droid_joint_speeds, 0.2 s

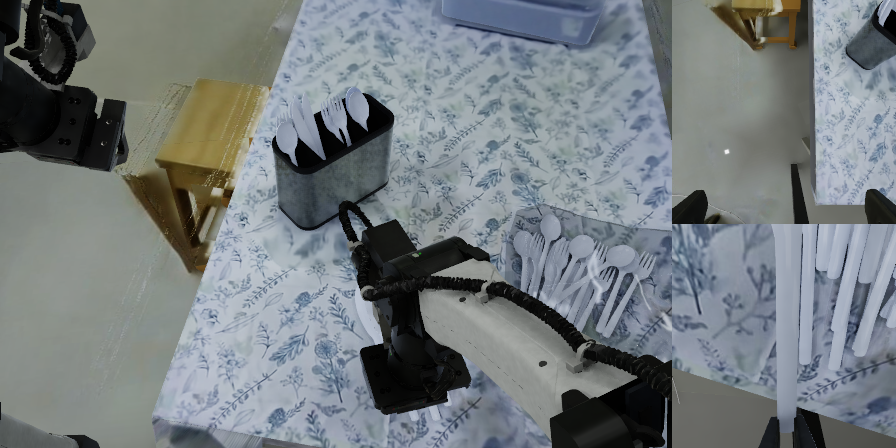R joints 36 82 53 -61 0 10, 184 -95 68, 0 1 -100, 43 -90 0, 9. L joints 13 78 99 -83 5 11, 283 278 303, 48 2 -88, 2 -100 -2, 94. Camera -143 -79 777, 62 13 -78, 20 -98 0

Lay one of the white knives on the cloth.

[0.36, 0.32, 0.25, 0.05, -0.02, 0.59, 1.00, 0.00, 0.00, 0.00, 0.00, 0.00, 0.00, 0.00]
